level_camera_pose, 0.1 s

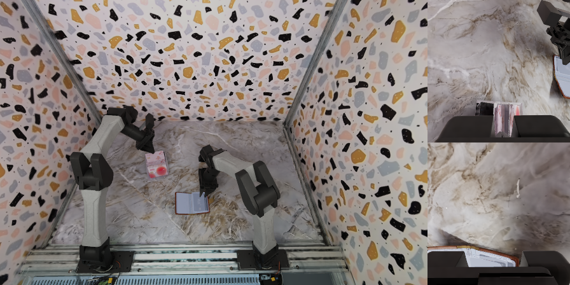R -31 846 382, -35 93 -8, 93 36 10, 22. L -281 748 556, 67 74 1, 28 -24 -93, 0. Camera 870, 2 77 64, 100 -2 0
R492712345465593492593536510022 L430687389567574501528476407000

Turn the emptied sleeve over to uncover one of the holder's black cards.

R491708345458590492589543513022 L429693387567574497528470409000
